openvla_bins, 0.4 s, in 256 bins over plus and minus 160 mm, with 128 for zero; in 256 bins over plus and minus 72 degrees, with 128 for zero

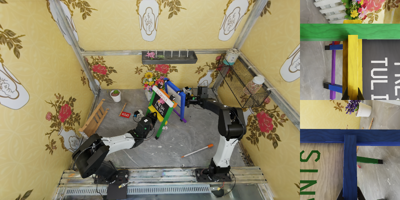R 192 2 897, -98 0 22, 18 54 82, 14. L 33 94 835, 41 -52 75, 23 -74 -63, 10. Camera 889, -1 -65 -76

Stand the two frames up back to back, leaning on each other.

128 129 128 127 128 128 0 129 128 128 128 128 128 0
